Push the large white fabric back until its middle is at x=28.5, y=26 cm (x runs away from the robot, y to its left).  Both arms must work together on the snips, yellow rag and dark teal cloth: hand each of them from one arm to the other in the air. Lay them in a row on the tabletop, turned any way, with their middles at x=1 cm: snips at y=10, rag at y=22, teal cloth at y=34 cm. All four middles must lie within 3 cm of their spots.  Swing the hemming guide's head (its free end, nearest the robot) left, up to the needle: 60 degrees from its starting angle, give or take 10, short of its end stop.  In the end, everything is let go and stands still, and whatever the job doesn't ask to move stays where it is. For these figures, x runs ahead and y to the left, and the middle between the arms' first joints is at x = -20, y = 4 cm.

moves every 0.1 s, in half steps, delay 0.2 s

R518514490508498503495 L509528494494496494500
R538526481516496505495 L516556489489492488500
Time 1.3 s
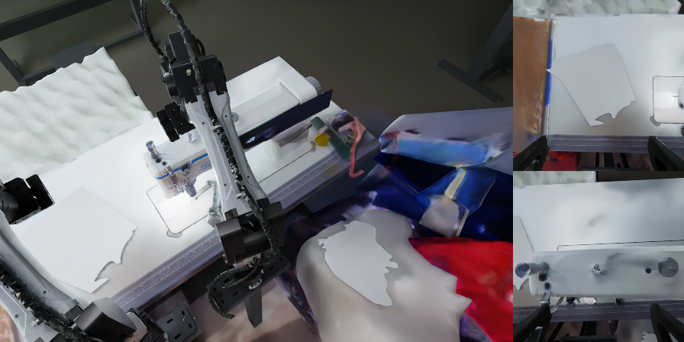C558 R460639370473587541584500554093 L384639318471587539581501559093

R552538471522496507492 L523580482485486483500
R549530472530494509492 L529580481485484483500
R537530479531492510492 L527574479486482484500
R520520491523490508492 L519548486492484490500
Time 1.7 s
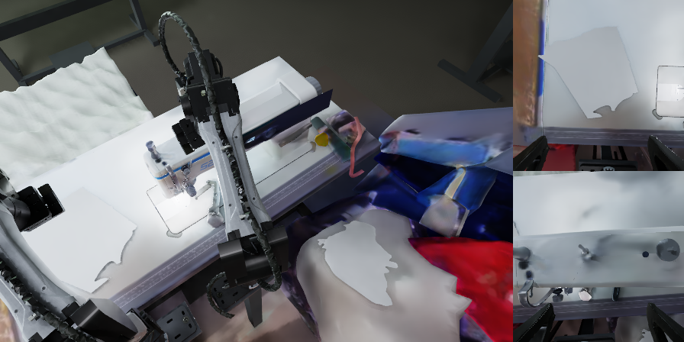C558 R468646366474586544585499552085 L387649316477592531579499561093

R518526497520492506492 L519550486492484490500
R521534497517494504492 L519556486490482489500
R530550486514498504492 L526574481486482484500
R522532488514496504492 L521556485490484489500
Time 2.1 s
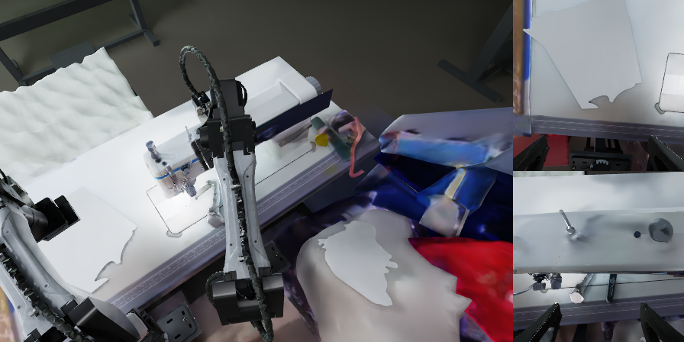C558 R475654362473581552586496551072 L391661314484596522575497566093

R518532490511498502492 L520556487490484489500
R517540492506500502492 L521560485489484488500
R523558486502504501492 L526574481486482484500
R519544488502502501492 L520556484489484488500
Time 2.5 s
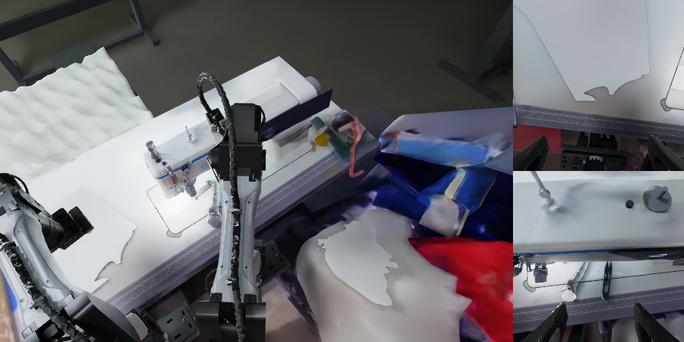C558 R480660359475580555588494548062 L394671312490598515571497571093

R515542488502504501492 L520558487487484487500
R515546488502504501492 L520566487485484486500
R519562481499508502494 L529584481481482481500
R514546485499506502500 L523566482485484483500
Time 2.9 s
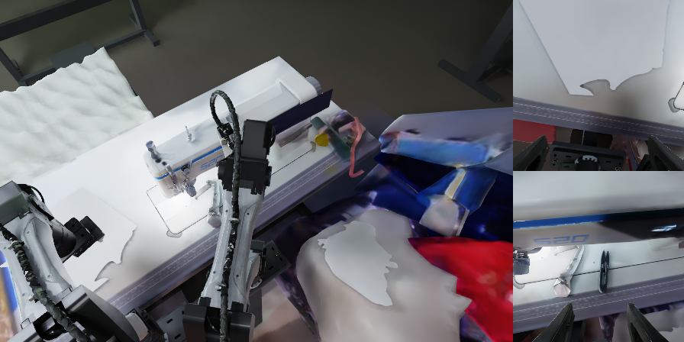C558 R485671356479581554591495542048 L398682309497600507565497576093

R510546488501504503500 L521562485486484484500
R509552489501504503500 L523566486486484484500
R512568484498508503500 L531582482481482481500
R508550488 L530564483485486483500
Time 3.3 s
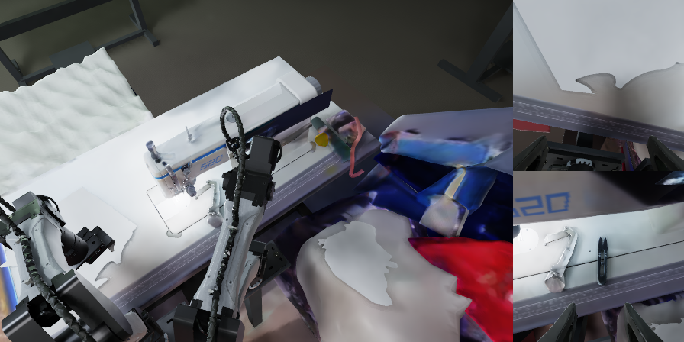C558 R489681352483584552593496536046 L400694307504600500560498580093

R503550502 L523550491490488486500
R501554513503498502500 L515538495494490491500
R499562516 L516540494494490491500
R501546517 L518534490492492490500
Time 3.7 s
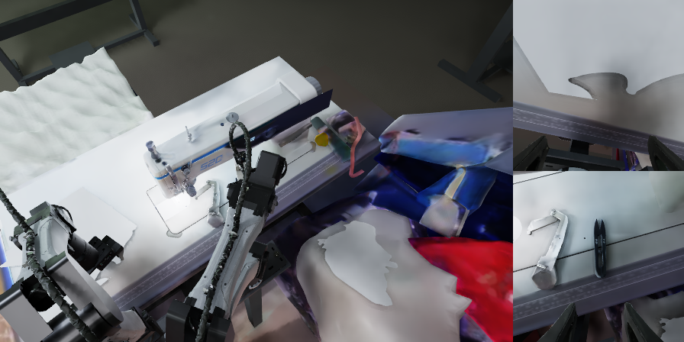C558 R491690350485585550594498533046 L403702305510599494556500583093

R499536523506496502500 L517530492494494491500
R498528525506494502500 L516528494495494492500
R497528524505494503500 L516528494495496492500
R496522521505494503500 L516524494495496492500
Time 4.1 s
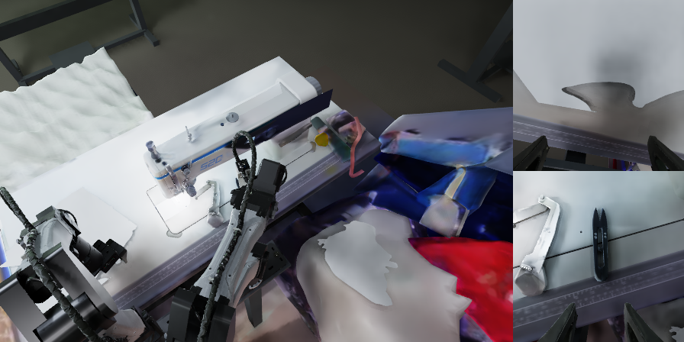C558 R491699351484586548594499533046 L403708304512599492554500584093

R495512518508494503500 L514516492497496493500
R493502515508494503500 L514514492497496493500
R492498509508494503500 L515516491495496492500
R491498506505494503500 L515518491495498492500
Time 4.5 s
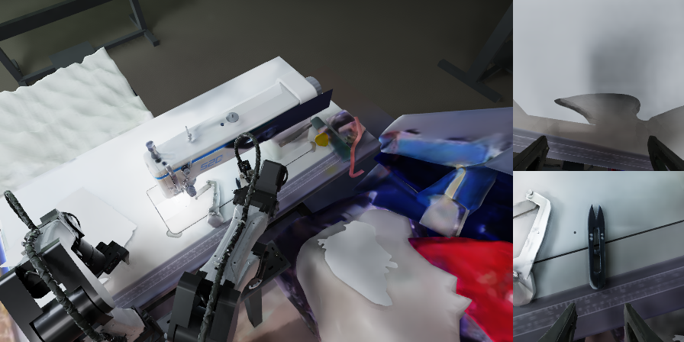C558 R492703353484586548594499533046 L404711305512599492554500584093

R489500502502494504500 L516520489494498494500
R490500501502496504500 L516520489494496494500
R491500499 L515514491494496494500
R493500500 L514514490494496494500
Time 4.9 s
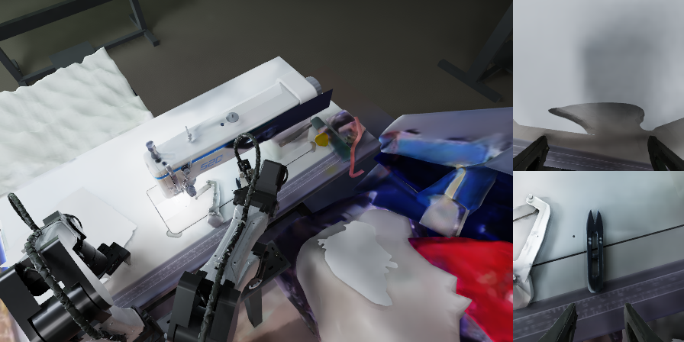C558 R492703354484585550594498534046 L404713305512599492553500584093

R494498501 L516512489494498494500
L516512489493498493500
L516512489494496491500
L516512489493496493500
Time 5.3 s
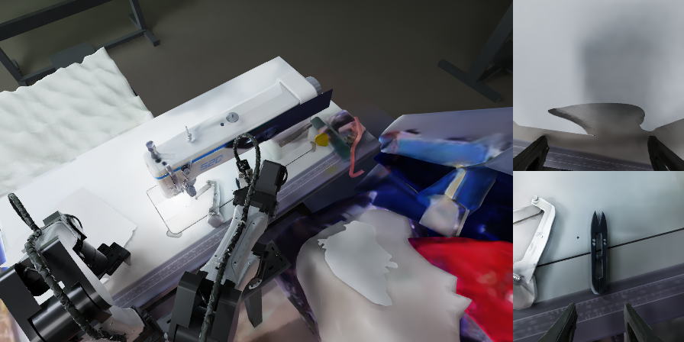C558 R491703354482585550593499536046 L404713305512599492553500585093

L516512489493498493500
L516512489493496493500
L516512489493498493500
L516512489493496493500
L516512489494496494500
L516512489494498494500
L516512489493498493500
R498516506 L509502494493498493500
R495530511 L500492500493496493500
R493542515 L488494511494496494500
R497544519 L477494521496494495500
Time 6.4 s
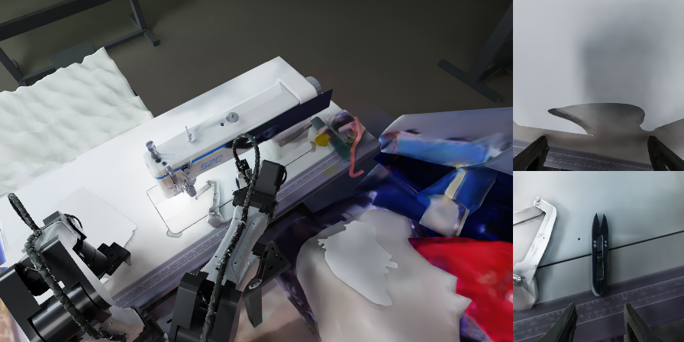C558 R490704354481584550593499536046 L404713305513599492553500585093

R503538521502506497500 L465494532
R507532523504506498500 L461492539
R509518520505506496500 L470492528
R508514517505506496500 L472494525
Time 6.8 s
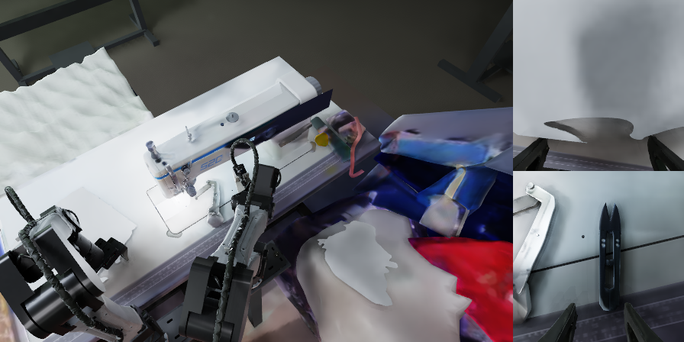C558 R488712355479586548593502537046 L400713310516598491553499585093

R508512514505504496500 L474494522
R508516510 L471492524
R508514505 L475494520
R506514502 L479494515
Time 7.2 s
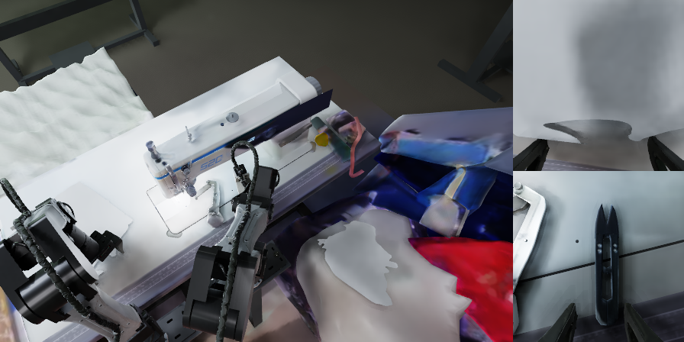C558 R488713357480584550593501536046 L397713313516598491553499585093

R505514496 L483494513
R505514492495502497500 L480494513
R505514489494502498500 L481494512
R505514489492502497500 L483496513
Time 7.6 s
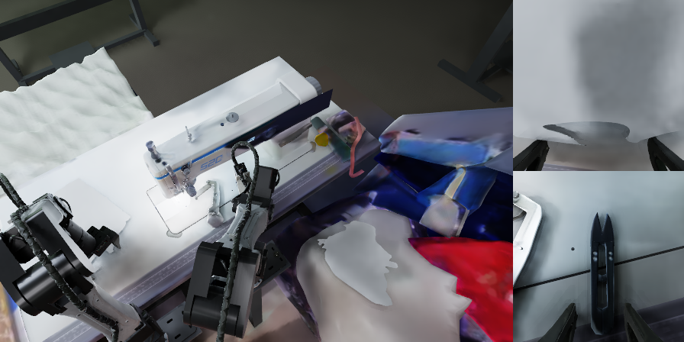C558 R488713359480583552593499536046 L394713316516598491552499585093

R505514489492502497500 L484496511
R505514489492502497495 L486496508
R503512488494502498495 L491496504
R504512486492502497492 L492496502
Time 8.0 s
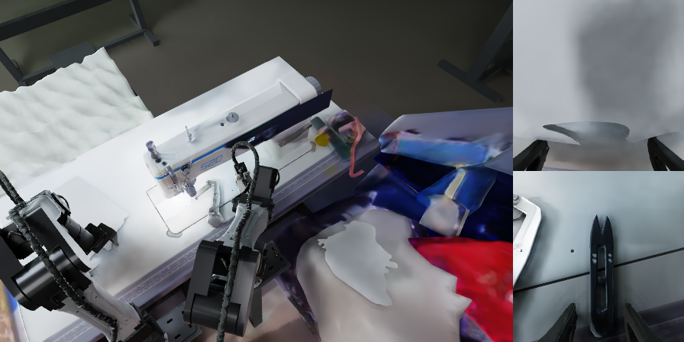C558 R488713360480583553593500536045 L393713318516598491552499585093

R504512486492502497492 L493496500
R504512486492502497492 L493496500
R504512486492502497492 L493496500
R504512486492502497492 L493496500
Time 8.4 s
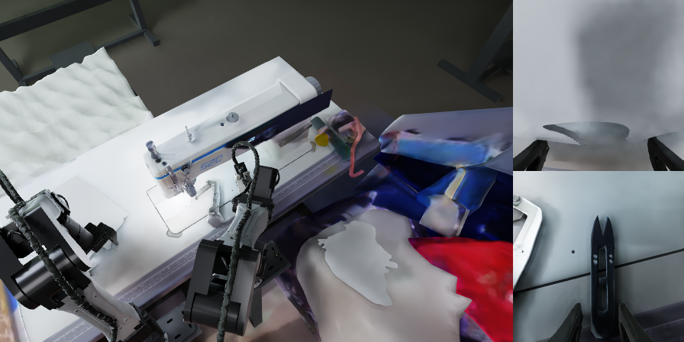C558 R488713360480583553593500536033 L392713318516598491552499585093

R504512486492502497492 L494496498
R504512486492502497492 L498496496
R504512486492502497492 L500496496
R506512487493502496492 L503496495
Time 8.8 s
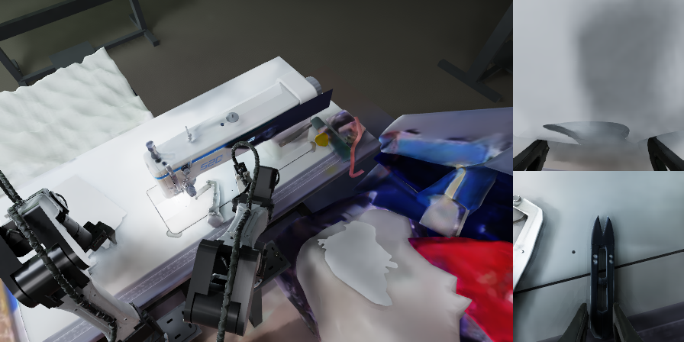C558 R488713360479582553593500536024 L391713319516598491552499586093

R507512485493502496492 L503496495
R507512485493502496495 L503498495
R507512485493502496506 L502498497
R507512485492502497500 L504498498
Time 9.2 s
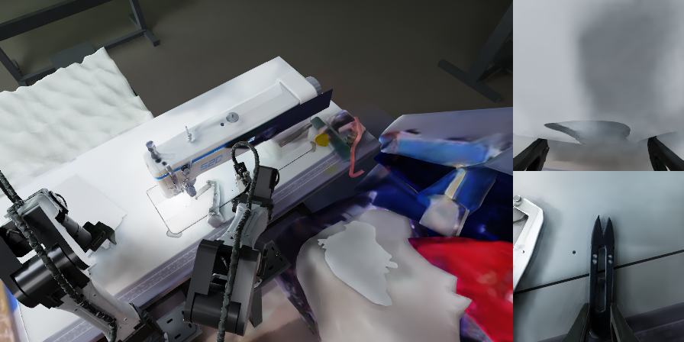C558 R488713360479582553593500536021 L391713319515598491552500586093

R507512485492502497500
R504512486493502496500
R504512486493502496500
R504512486493502496500
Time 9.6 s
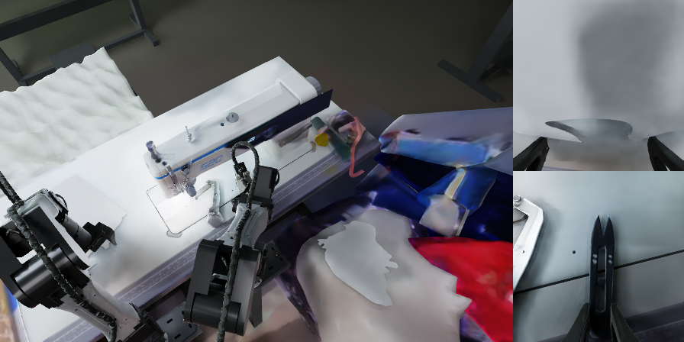C558 R488713360479582553593500536021 L391713318516598490552500586093

R507512485492502497500
R507512485492502497500
R507512485492502497500
R504512486492502497500
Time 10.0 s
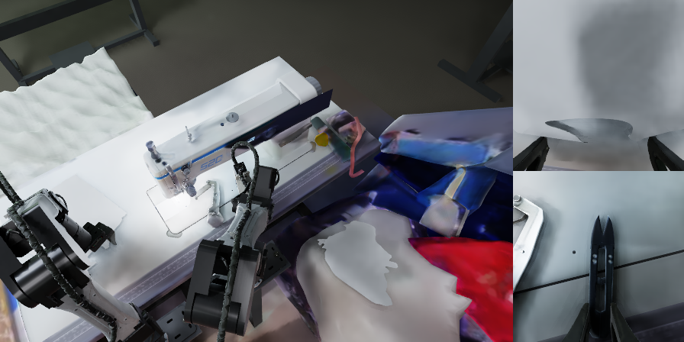C558 R488713360479582553593500536021 L391713318516598490552500586093

R504512486492502497500
R504512486492502497500
R505512484492502497500
R507512485492502497500
R507512485492502497500
R504512486492502497500
R504504486492502497500 L487498513
R504496486492502497500 L477496525
R506488487492502497500 L464496539
R506480490495502497500 L458504547
R506468490 L460514544
R505458489 L464516539
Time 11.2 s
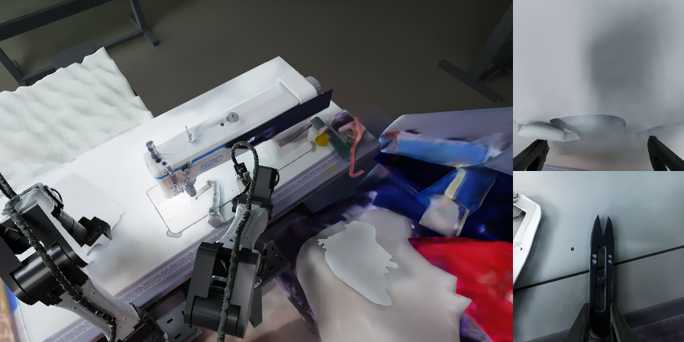C558 R488713359481584551594499535021 L388711322514599492551500586093

R506438480499502509500 L467516533
R507416478502506515500 L470516533
R498420492504512527500 L480514520
R481438500502516537500 L492514509
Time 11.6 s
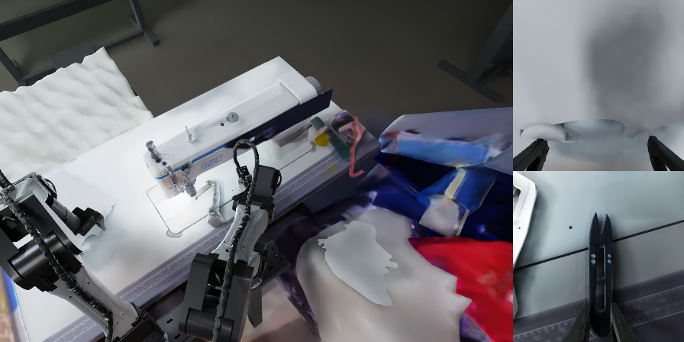C558 R491711353485588545595501531021 L381712329514599492551500586093

R471458505501520543500 L509490494
R469462511500526548500 L519468488
R476454523505532548500 L536452480502492489500
R479448529509534549500 L548438473509480486500
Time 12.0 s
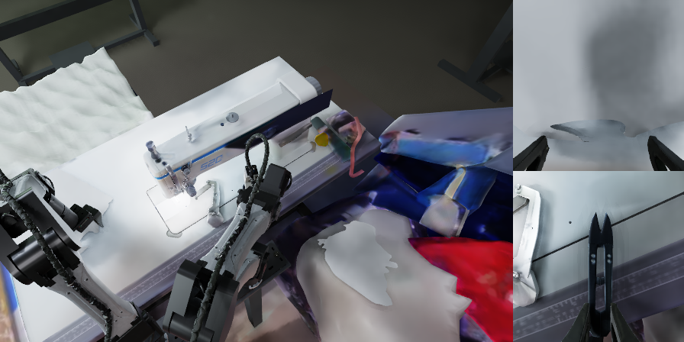C558 R491707349479588542597514519021 L380711330515598491551500586093

R481446533509534549500 L563442469512470477495
R481446533509534549500 L575456465513462468495
R482444536509534549500 L577466468513458461492
R485442535510536547500 L581470473514456459492
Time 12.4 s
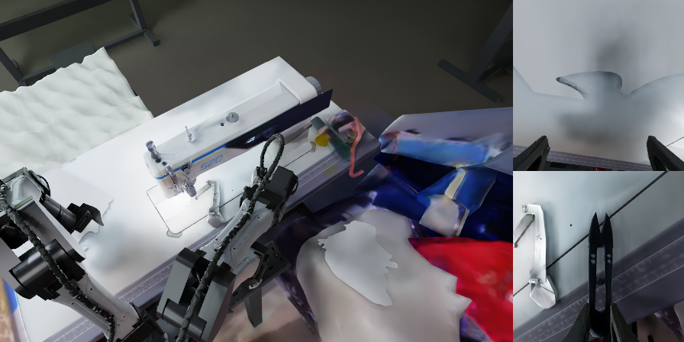C558 R489706348470586541594533499021 L386702327520598497544494590090

R482440536508534548500 L581464480516456460492
R482438536508532548500 L582460483516454460493
R473436531504530550500 L581456485516454460492
R468434527501528550500 L580456487517454459493
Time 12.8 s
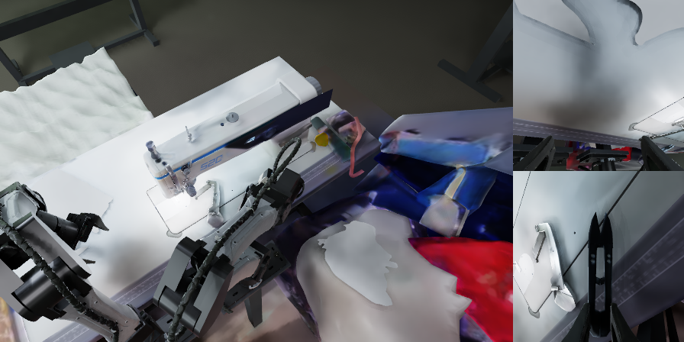C558 R487704348462582543584550479021 L397697321535593509522482596080

R457434520498524551500 L581454485517454459492
R449432517496522552500 L581452485517454459494
R437434510492518554500 L582448483517454459492
R427432506489512555500 L583446484518454457494
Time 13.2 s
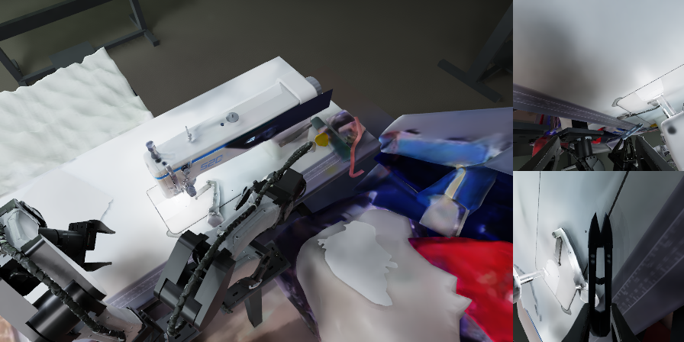C558 R483701348452577542568563463021 L408691318546585525497473596069

R422432500486508555500 L583446484516454456492
R418430495485506554500 L583446484516454456495
R419428486479504551500 L573454490514460459495
R421430478476504549500 L561462494513466461500
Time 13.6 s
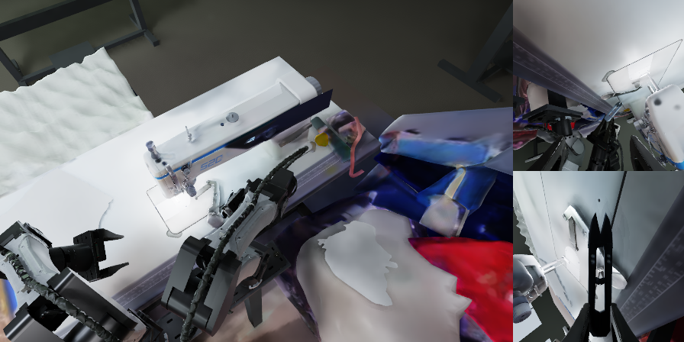C558 R473698344438570534552570450021 L420683313550575543471467590059

R429432469468502546500 L539476501508478469500
R434432463466502542500 L523486505505486477500
R436430459464498539500 L510490506504492483500
R437426458463494536500 L508494505503496488500
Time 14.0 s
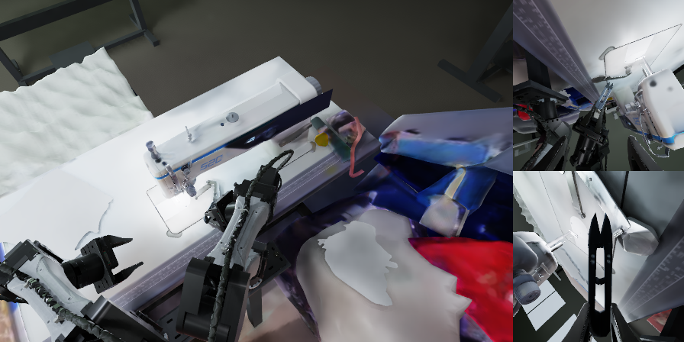C558 R462694338426564521541567438021 L427679311551567555454467583056

R438422460461490532500 L507496504502496489500
R436420462459490531500 L507496504502498489500
R435420461458486528500 L505498503501498491500
R436420466461488525500 L503498502502498494500
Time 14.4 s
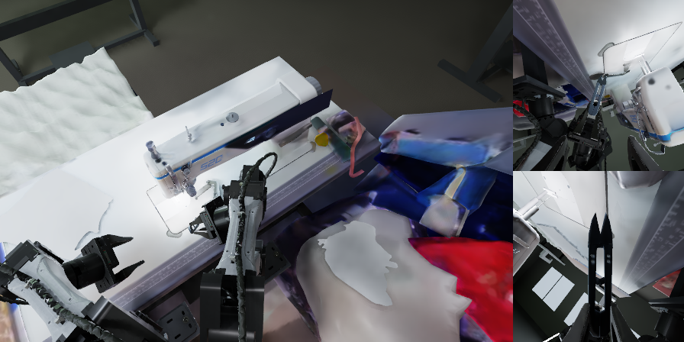C558 R454689328420559501540555427021 L428678312552565556452468581056

R450428482473494523500
R455430493479494522500
R456432498482494521500
R456432495486490522500
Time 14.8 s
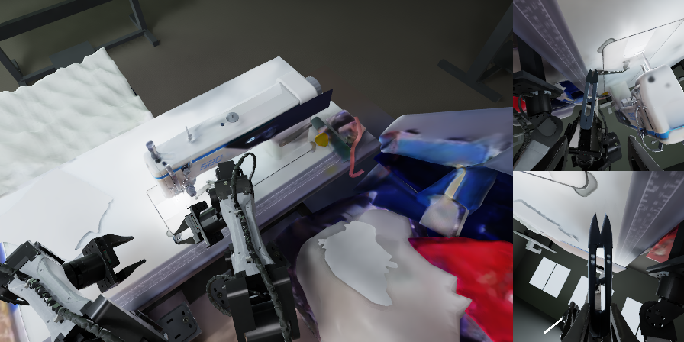C558 R447684320419555481545540420021 L429678312553562557450469581056

R459434498489490521500
R466440502493494522500
R469442504496494521500
R470444502499494521500
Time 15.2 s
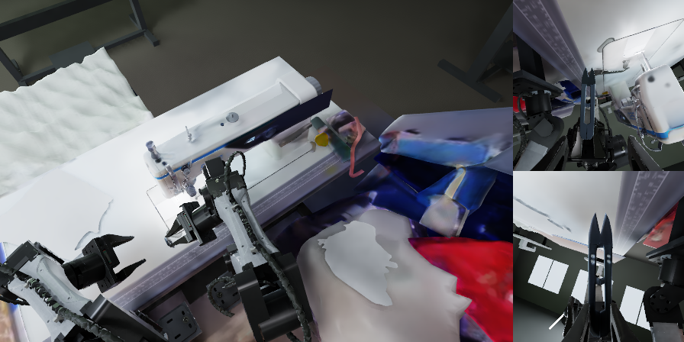C558 R443681317420552470549530418021 L429678312553562557450469581056

R469442500499492521500
R469442500499492521500
R469442500499494521500
R475446503500496522500
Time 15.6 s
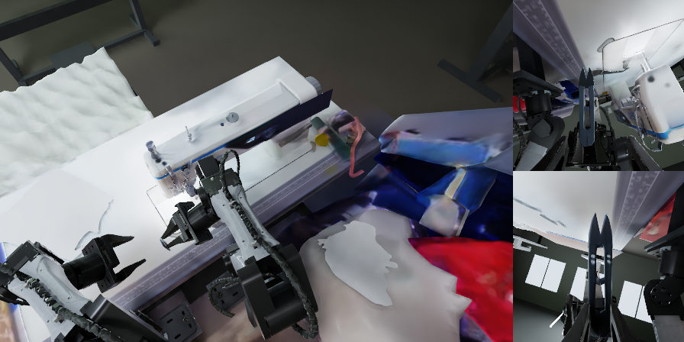C558 R442680316421551466552526419021 L429678312553562557450469581056

R478448505502498523500
R480448509505498522500
R480450509505498522500
R480450509507498523500
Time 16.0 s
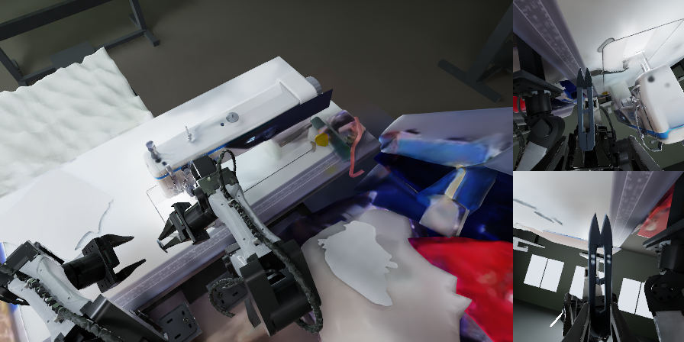C558 R440679315421550464553524418021 L429678312553562557450469581056

R481450507507498523500
R484456506506496520500
R489470502503496514500
R494484498502498508500
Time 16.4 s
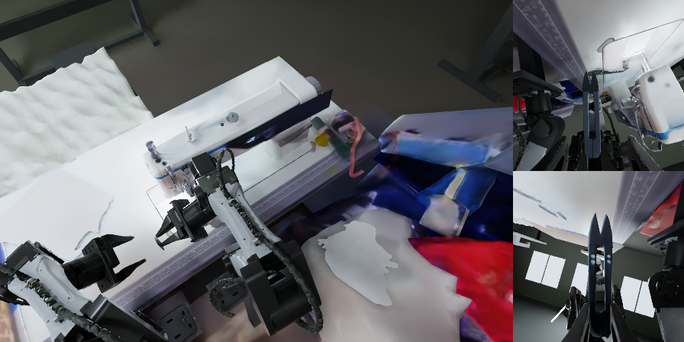C558 R439675316419546465551528419021 L429678312553562557450469581056

R498494496
hold
hold
R503504499
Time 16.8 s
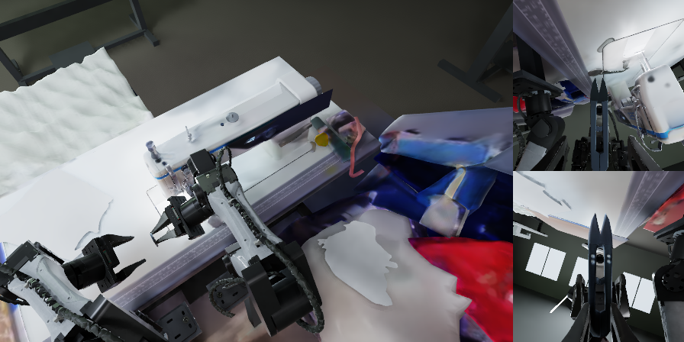C558 R438673316417543464551531420021 L429678312553562557450469581056

R503506499
R503506499
R503504499
R503504499
R503504499
R503504499
R503504499
R501504498
hold
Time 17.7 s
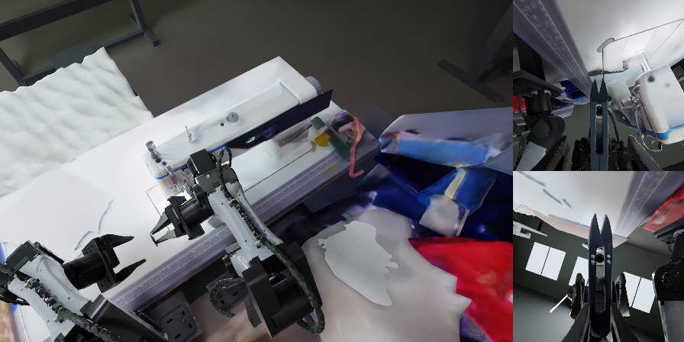C558 R438673316417543464551531420021 L429678312553562557450469581056

hold
hold
hold
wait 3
L513518513
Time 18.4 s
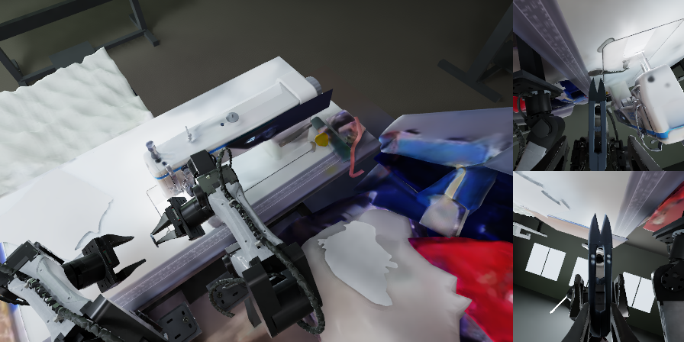C558 R438673316418543464551530420021 L429678312553562557450469581056

L524530522
L522530526
L511522531505496503500
L505516534507494504500
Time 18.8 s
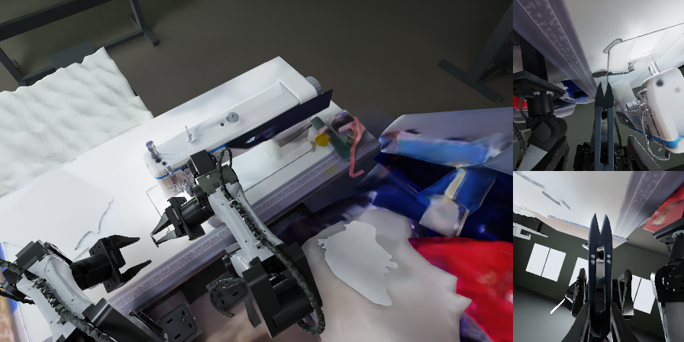C558 R438673316417544464551530419021 L433682313556563554451472583056

L507516533505496503500
L506512532508496503500
L500504526508496503500
L499504523508496503495
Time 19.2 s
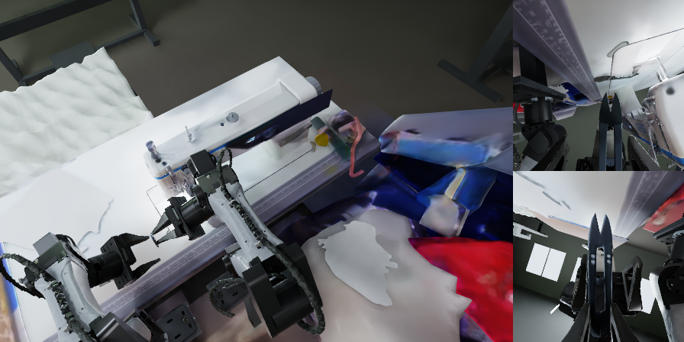C558 R438673316417544464551530419021 L435685316555564554450472582056

L502502523508498503495
L505504522508500503492
L505504522508500503494
L504504524508498503500
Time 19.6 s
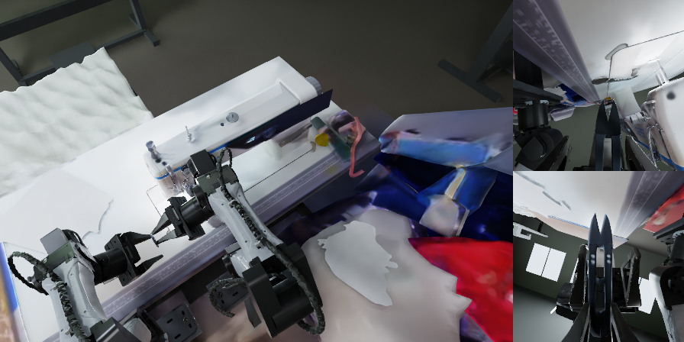C558 R438673316417544464551530419021 L436687317554564555449473582051

L502500520507498504500
L498498518508498505495
L496494514508498505495
L495496511507500504492
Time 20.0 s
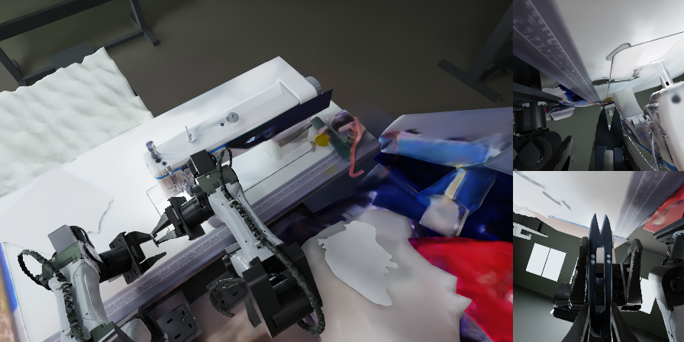C558 R438673316417544464551530419021 L437688319554563555449473582046

L496496510507500504492
L497496508507502504492
L498496506505502503492
L500498504503502502492
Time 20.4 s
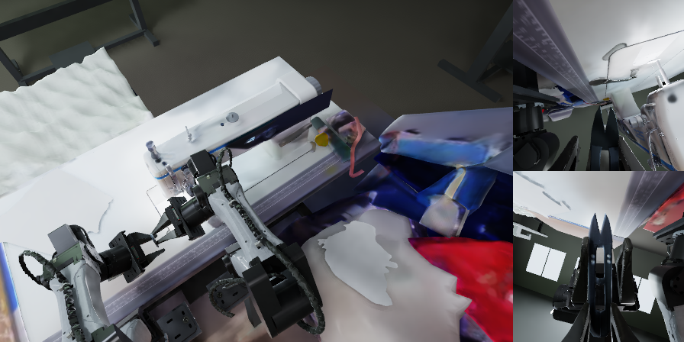C558 R438673316417544464551530419021 L437688320553563556449471581035

L501498503502500501492
L502498501500500500492
L503500499500500500492
L502500497499500497492
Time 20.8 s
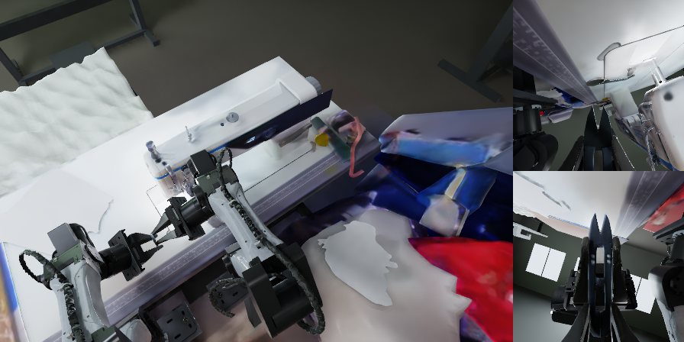C558 R438673316417544464551530419021 L436688321552563558450468580024

L502500497499500497495
L504500498499500497495
L504500498499500497506
hold
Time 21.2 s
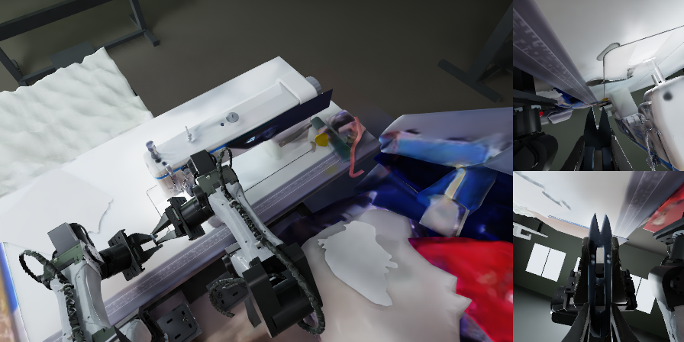C558 R438673316417544464551530419021 L436688321552563558450468580023

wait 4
R499498502499500502525
R499498502499500502525
R499498502499500502516
L495496504
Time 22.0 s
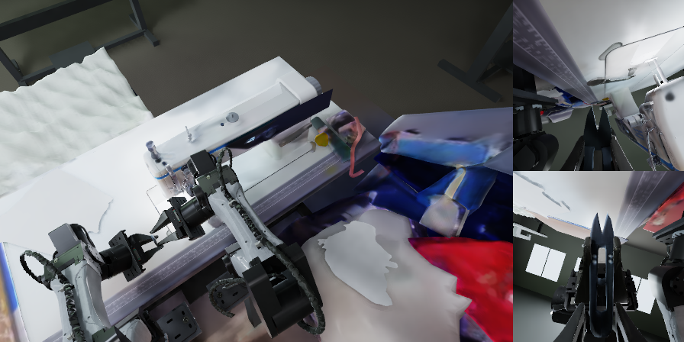C558 R438673316418544464551530419045 L437688320553563557449470581023

L494496506
L495496504
L497496505
L497496505
